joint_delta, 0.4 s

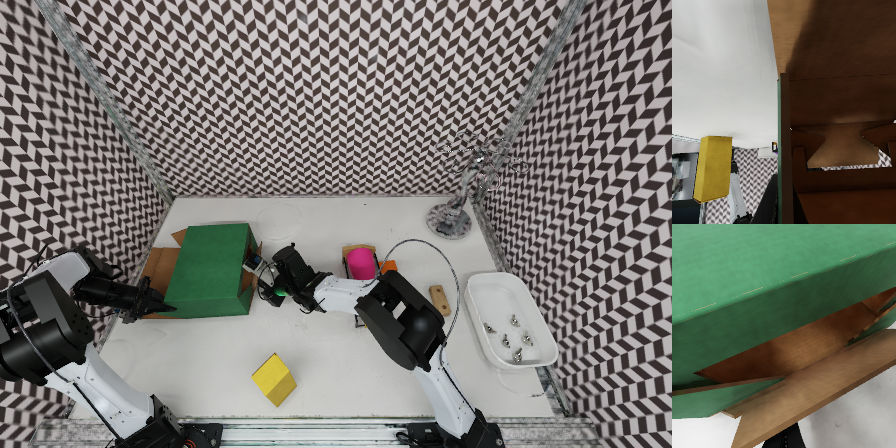R joints 48 127 81 11 -17 -11, 355 163 52, 30 78 -55, 93 -37 -1, 0. L joints 35 112 78 -82 39 -46, 273 372 82, 7 -72 -69, 100 4 5, 4. Camera -42 -53 797, 64 0 -77, 0 -100 -1

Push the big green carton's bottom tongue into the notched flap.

R486461460529470488501 L498510506490494494496
